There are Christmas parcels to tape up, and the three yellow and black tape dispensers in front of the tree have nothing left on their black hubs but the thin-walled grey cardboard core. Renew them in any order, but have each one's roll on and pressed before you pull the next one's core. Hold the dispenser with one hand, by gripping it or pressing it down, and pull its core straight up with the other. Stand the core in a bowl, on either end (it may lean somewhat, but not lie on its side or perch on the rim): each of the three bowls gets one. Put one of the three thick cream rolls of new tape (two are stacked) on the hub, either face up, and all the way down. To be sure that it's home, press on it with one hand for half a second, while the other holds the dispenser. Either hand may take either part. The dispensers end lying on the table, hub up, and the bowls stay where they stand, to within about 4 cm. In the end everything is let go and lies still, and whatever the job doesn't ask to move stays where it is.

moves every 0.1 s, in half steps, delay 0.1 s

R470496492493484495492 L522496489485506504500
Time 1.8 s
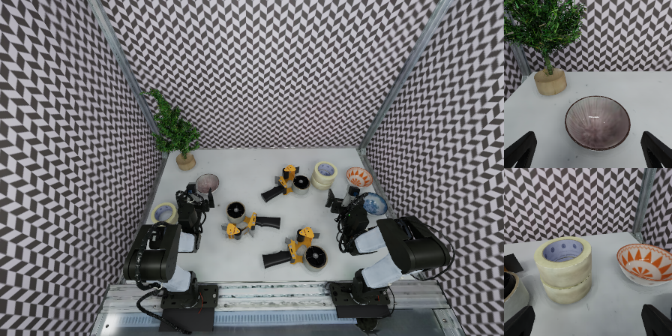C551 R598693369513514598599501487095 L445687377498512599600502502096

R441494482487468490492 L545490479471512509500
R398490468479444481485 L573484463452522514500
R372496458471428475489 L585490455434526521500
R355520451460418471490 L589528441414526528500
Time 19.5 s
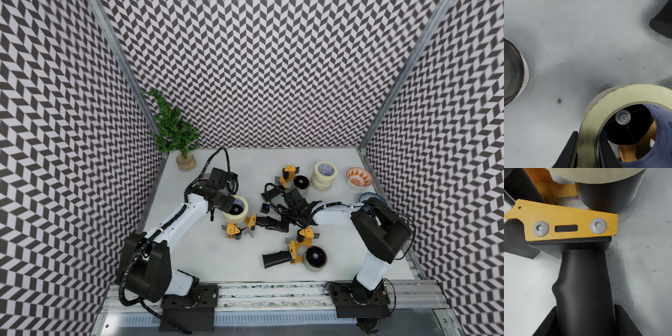C551 R522713346432573508513501599046 L476692362516588545587509452019

L504486505
L502488506
L501488504
L500488503
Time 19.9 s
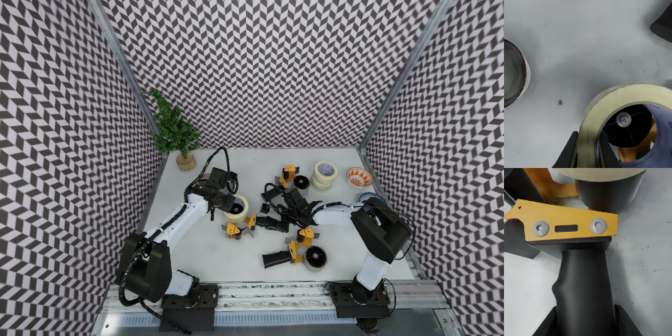C551 R522713346432573508513501599046 L476691363516587546588509453019

L501490502
L501490502
L501490502
L500494503
L501496502
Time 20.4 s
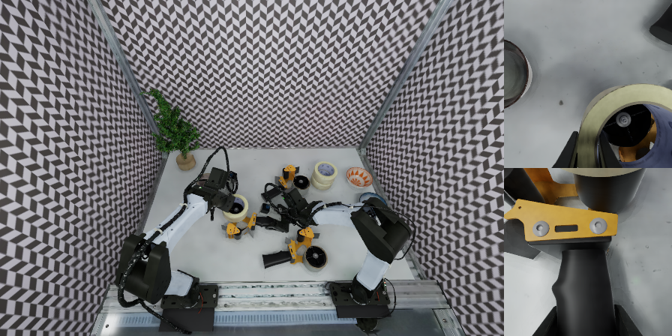C551 R522713346432573508513501599046 L476690363516587547588509453019

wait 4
L502506499500500497490
L503510497503502495490
L502516499503502495490
L500524497
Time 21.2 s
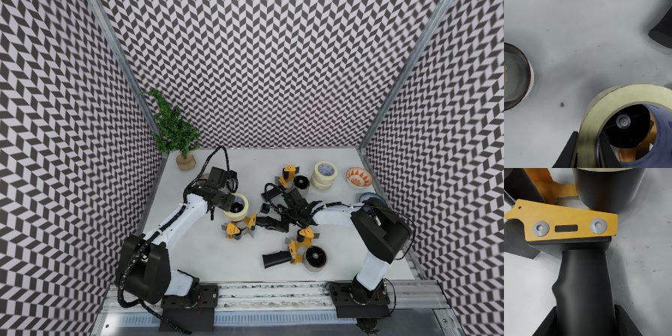C551 R522713346432573508513501599046 L476689364517585550588510453019

L502534496
L502538496
L502538496
L500540497
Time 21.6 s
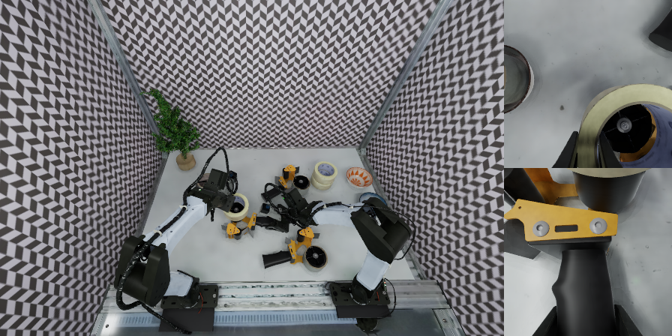C551 R522713346432573508513501599046 L476690364517584551588510454019

L499544496
L499548496494502499490
L499550496493502501490
L499552496493502501490
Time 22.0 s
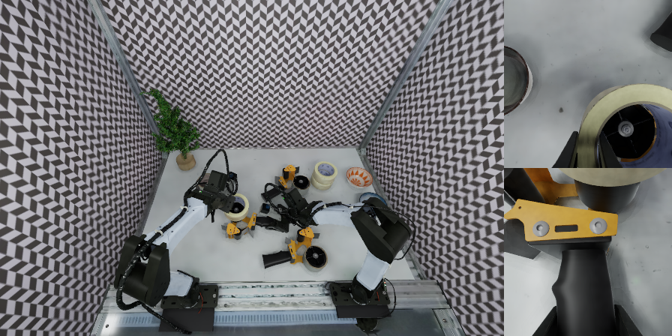C551 R522713346432573508513501599046 L477692365518584552588510454019

L497552497493502501490
L496554495493502501490
L496554495493502501490
L496552495493502501490
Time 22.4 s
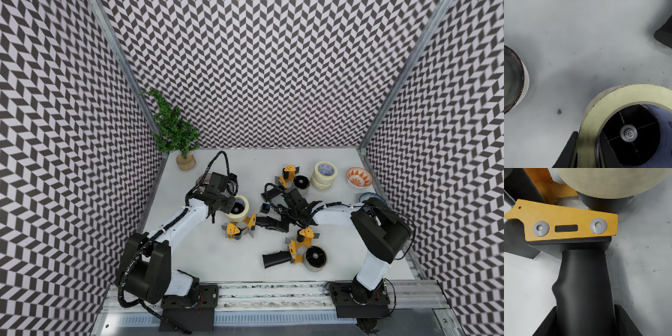C551 R522713346432573508513501599046 L476695365518584552588510454019

L498546494493502501490
L498540494493502501490
L498536494493502501490
L498536491493502501490
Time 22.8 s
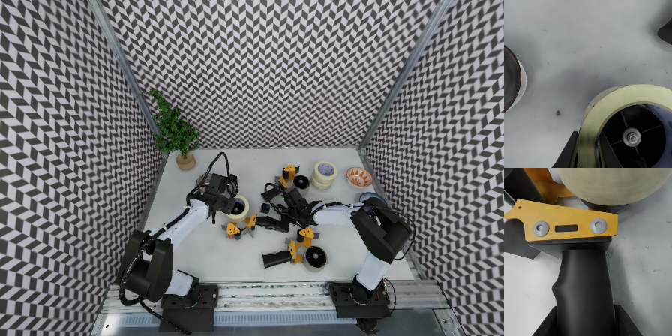C551 R522713346432573508513501599046 L476697365518583552588510454019

L496536493493502501490
L496534493493502501490
L496530493493502501490
L501518494496502501490
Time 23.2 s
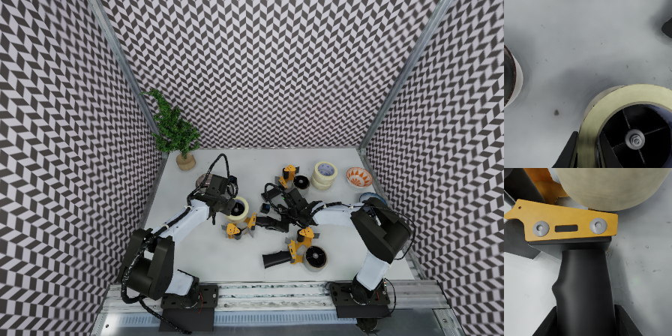C551 R522713346432573508513501599046 L476700365517585550588509454019

L502506496
hold
hold
hold
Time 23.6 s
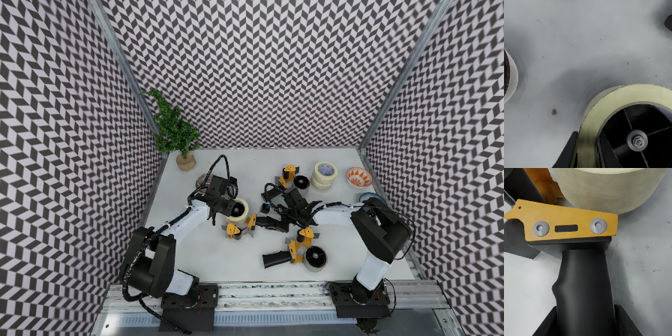C551 R522713346432573508513501599046 L476701365518585550588509454019

hold
L500500497497500500514
L500498497497500500513
L509482492490500503540
L514468488482500507540
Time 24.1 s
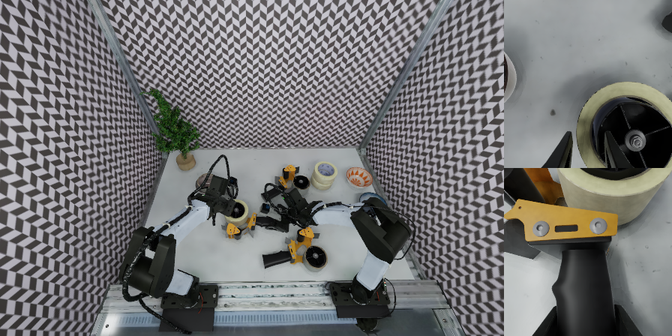C551 R522713346432573508513501599046 L476701365518585550588508453037

L526474481468500511540
L529496466452498517529
L525524448437494521516
L516532438430492525505
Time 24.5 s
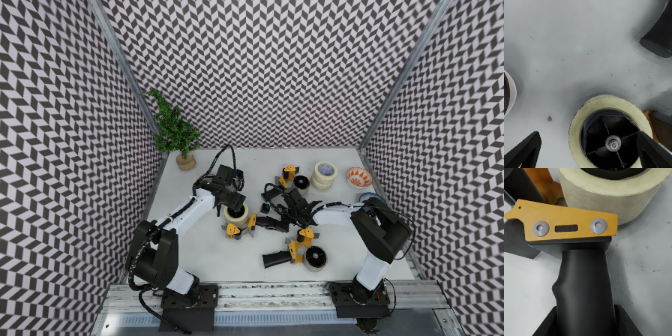C551 R522713346432573508513501599046 L484695367518590539586504450091

L504526436438492523500
L498518439447492521500
L484538446460492518500
L477558460472494513500
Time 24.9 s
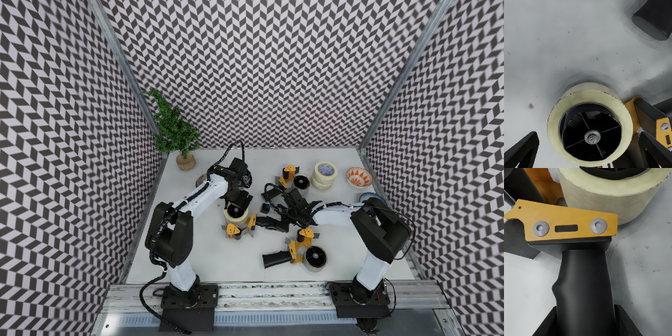C551 R522713346432573508513501599046 L487697363511598519587500451091

L474564462476494512500
L475562464479496512500
L479552468481496511500
L479544468481496511500
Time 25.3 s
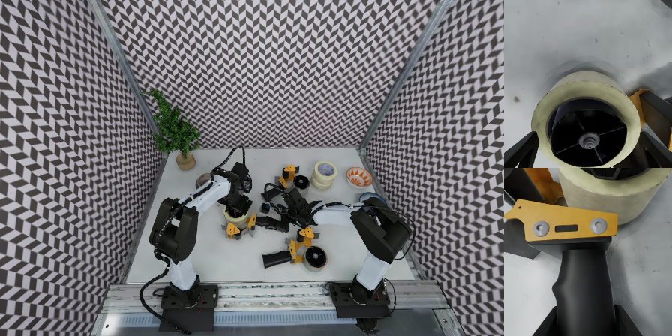C551 R522713346432573508513501599046 L486705359508599512587499451091

L477542467481496511500
L478544464479496512500
L474550459477496514500
L473556455475496513500
L473556455475496513500
L473556455475496513500
L473556455475496513500
L473556455475496513500
L473556455475496513500
L473556455475496513500
L473556455475496513500
L473556455475496513500
L473556455475496513500
L473556455475496513500
L473556455475496513500
L473556455475496513500
R500500500500500500527 L473556455475496513500
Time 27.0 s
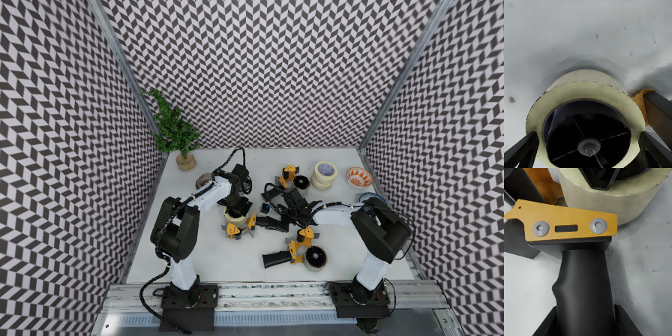C551 R522713346432573508513501599046 L486706359507599512587499451091

R500500500500500500527 L473556455475496513500
R503502497499498498518 L473556455475496513500
R508510491 L473556455475496513500
R509512490496498495500 L473556455475496513500
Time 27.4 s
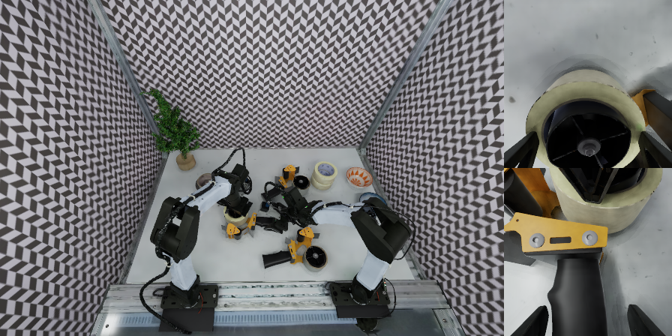C551 R520711348431571510514499599071 L486706359507599512587499451091

R509512490496498495500 L473556455475496513500
R509510490496498495500 L475530461477496514500
R508510491 L479506465481496511500
R519466492 L481472474486496509500
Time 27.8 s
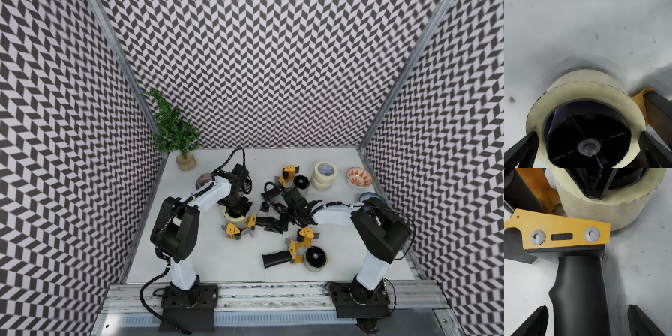C551 R521712347432573509514501599071 L486706359507599512587499451091

R532420494 L487436485491496505500
R547386479499508496510 L513414469502510496491
R554362465502516496510 L536404446511524485491
R579394429494532487518 L558432397516544476485
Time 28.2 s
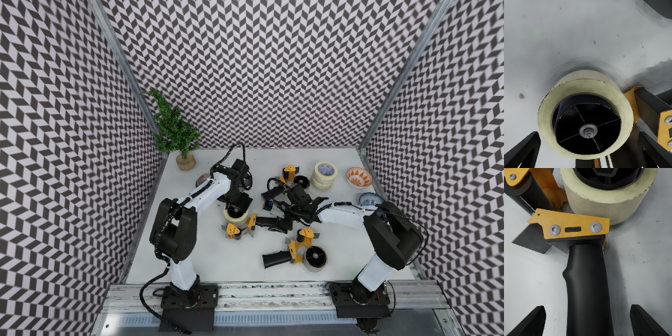C551 R526703345434574509515501599078 L487697360510599514587499450086

R604438406484548474513 L579462364520560471490
R624480386476560465509 L587498352520568468494
R637502380471568459500 L598512364525570464500
R643512384473574458500 L604516377528570459500
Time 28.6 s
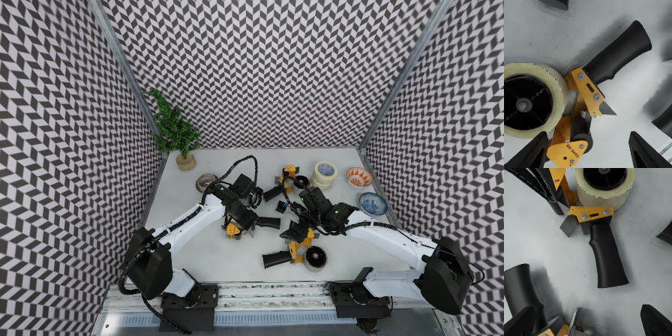C551 R538688331442579518532502595094 L500691338530594519567493426074

R648516387474578456500 L609516384533570455500
R643524397475576458500 L605516395533564455500
R639530408478574458500 L600514404531558456500
R617532431485564466500 L581508432526544463500
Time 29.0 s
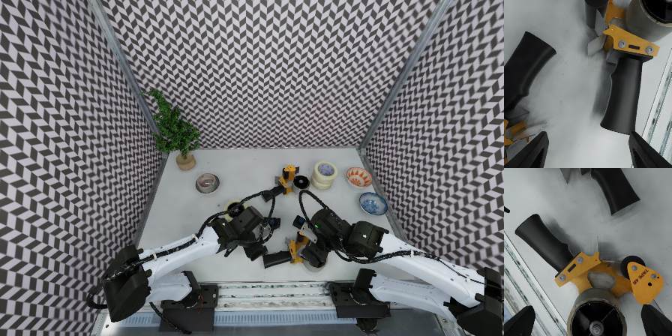C551 R554686311462590522558504582095 L515697316554583514533494406074

R597528451491554471500 L565500456521532469500
R567518478496540480500 L543490483515518477500
R543510495500528487500 L525488495510508487500
R528506505502520493500 L510494499505504493500
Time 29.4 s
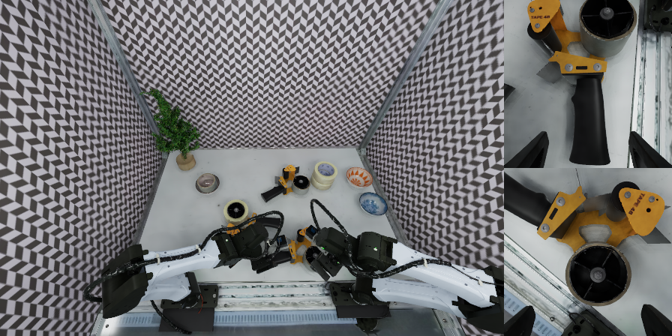C551 R564688301479595522573501568095 L524698308567573511517499401074

R519504507505512496500 L503500497
R515502508506510498500 L499504496
R514502507506508498500 L496506495
R511502507504506499500 L496508495
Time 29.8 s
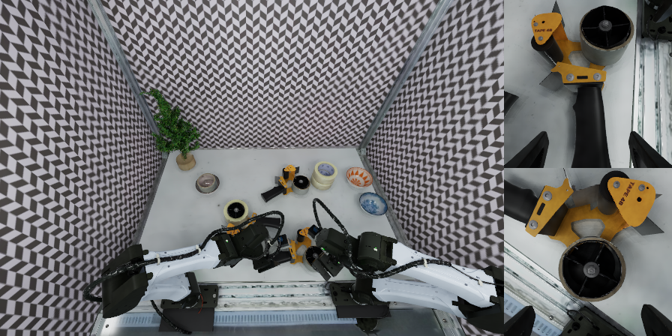C551 R566689301482596523576499565095 L525697308569571511516500401074

R507500505 L496506495
L497504497
hold
hold
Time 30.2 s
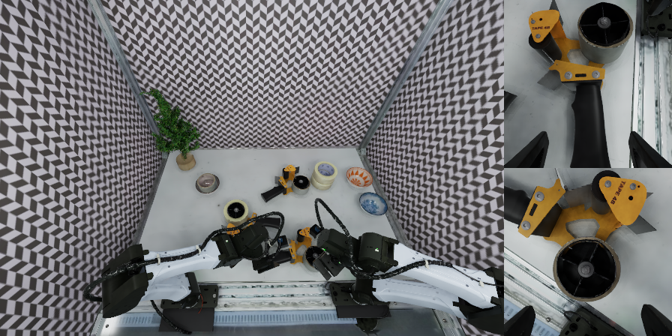C551 R567689302482595525577498563095 L525697308569572511515500401074

hold
R494510505 L504528499
R488518510 L510552497500502500500
R488524510 L516580500500502500495
R486522509 L522588505502502499495
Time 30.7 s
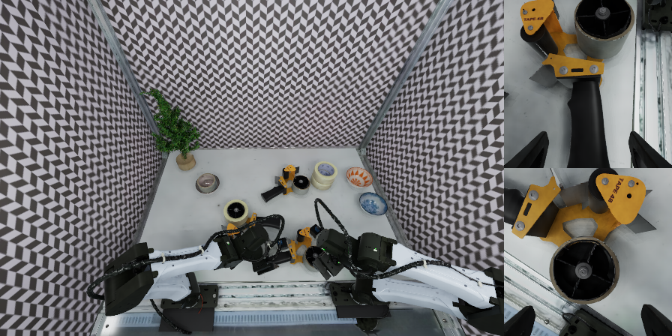C551 R567691303484596525578497562095 L524705307567574509514499401071

R488522505 L528564508505500493495
R488520502 L532538510507500489500
R488520502501496504500 L530508514507498486500
R488520502501496504500 L524494516505498488500
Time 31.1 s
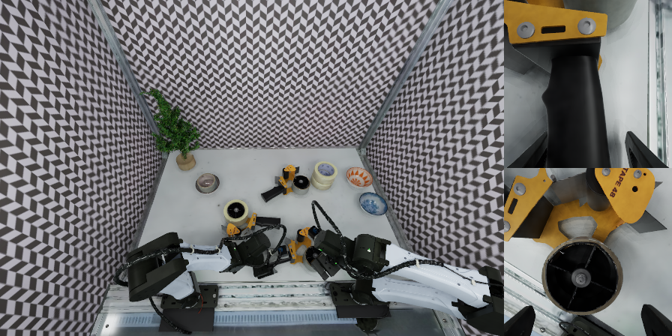C551 R567695303485596524579497562095 L525716306566575507512499401067

R488530505502496506500 L516492513504496492500
R485542507502496506500 L508496509
R477544519502496506500 L504500507502498499495
R466538531502496506500 L502502506500498500495
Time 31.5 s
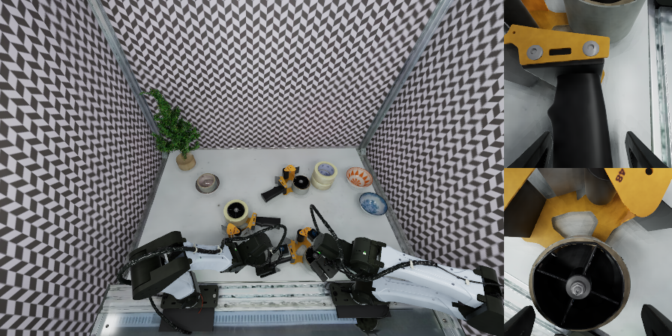C551 R568701303485596524579496562095 L528715307569572509512501401066

R460520533504494507500 L501502504500498500494
R462510529504494507500 L500502503500498500494
R471502519505494506500 L500500503500498500494
R479496512505494506500 L500500503500498500494
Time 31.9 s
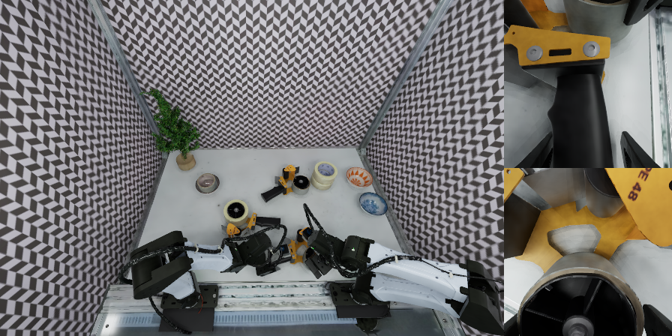C551 R565706306485596524579497561095 L528715307569572509512501401058

R485496507503494503495 L500502503500498500494
R491498505501496502495 L498500501500498500494
R490498503501496502494 L498500501500498500494
R490498503501496502494 L498500501500498500494
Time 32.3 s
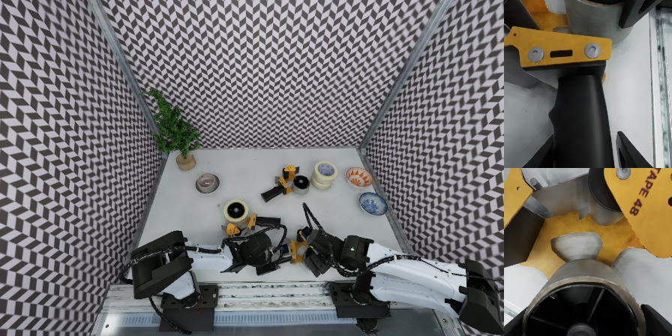C551 R564705307484596525579498562090 L528715307569572510513501401050

R493498504501496502494 L499500498498500501494
R495496504501498502494 L499500498498500501494
R497496505501498502494 L499500498498500501495
R495496504501498502495 L499500498498500501495
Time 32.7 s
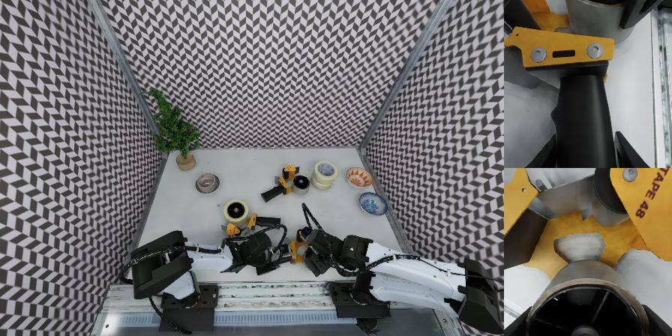C551 R563706307483596524578498563086 L528715308569572510513501401047

R495496504501498502495 L499500498498500501507
R496486501501498502507
R494476499
R493444501
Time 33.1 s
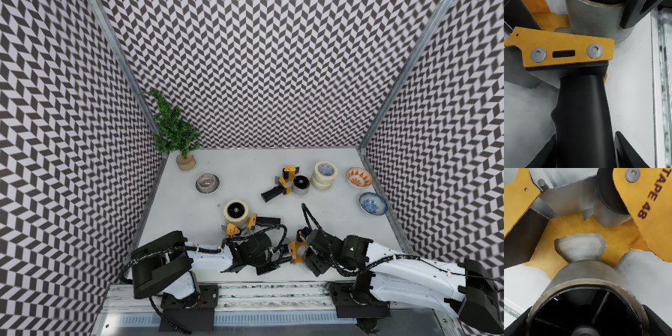C551 R563705307483596524577498564086 L528715308569572510513501401047

R493418504
R491392505
R496386501
R523390518500512500500
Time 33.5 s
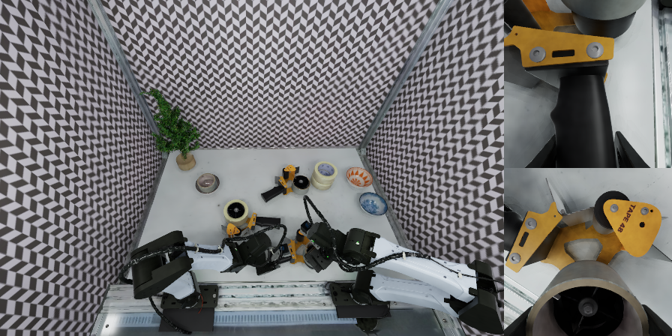C551 R561690309481595525577498564086 L528715308569572510514501401048

R551402533499522498500
R610448554495540494500
R642482564492546494500
R654508567493548498500
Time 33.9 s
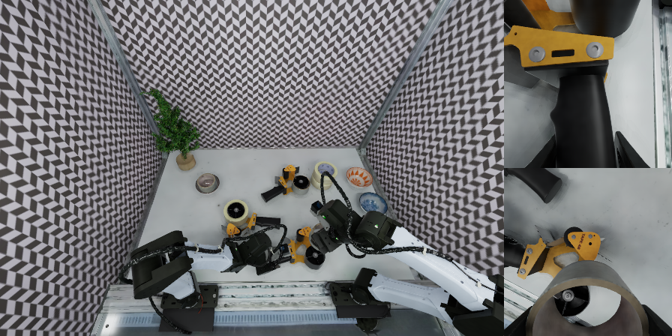C551 R573677321488594533590497543086 L528715308569572510514501401048

R643514568497542503500
R627520574499538506500
R617526585501536507500
R615528594503538510500
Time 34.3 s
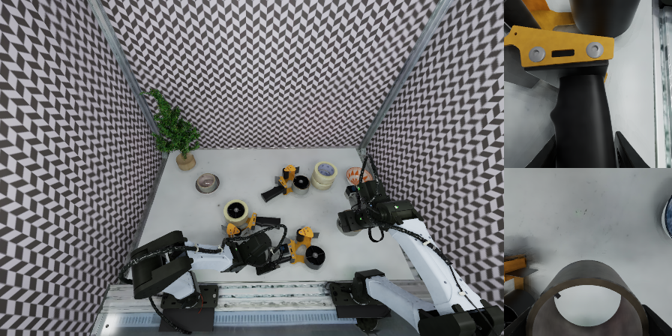C551 R599680333502594533599495510086 L528715308569572510514501401048

R615522604510540509500
R620514613516544510500
R623512619519546507500
R619514615521546506500
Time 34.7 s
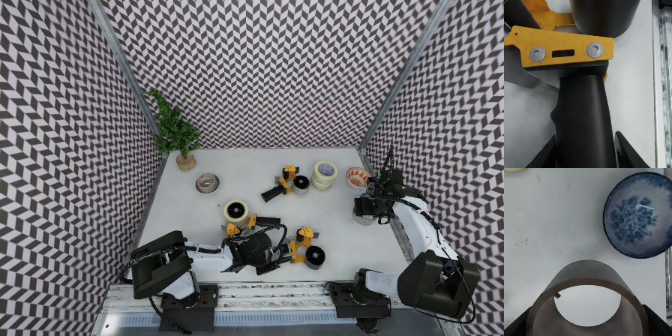C551 R617686345508595530599496488086 L528715308569572510514501401048

R610518607519548507500
R583510584518540506500
R563504567515534506500
R530496540512522505500
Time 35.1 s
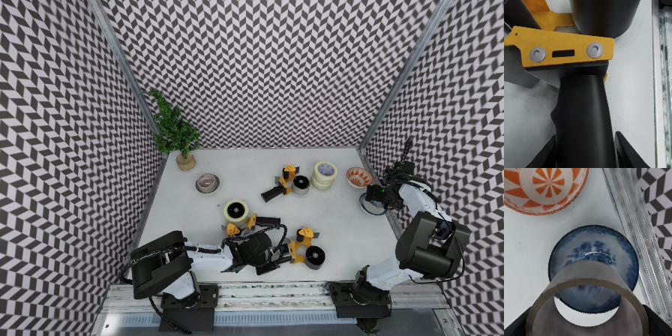C551 R634691360514594533594498467086 L528715308569572510513501401048

R512492524509514505500
R501494510507510505500
R498494507504508505500
R497494505504506505500
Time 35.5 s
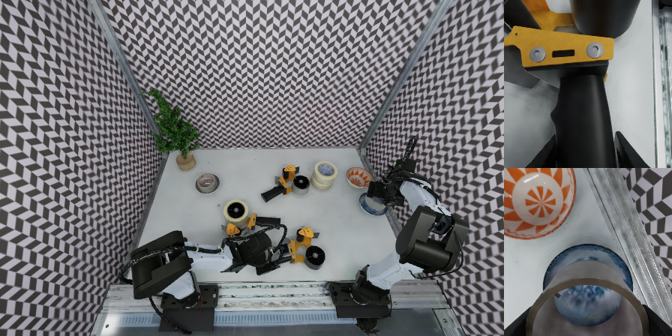C551 R637691363515593535592499462086 L528715308569572510513501401048

R497496505504506505500
R497496505504504505500
R495498504
R497498503
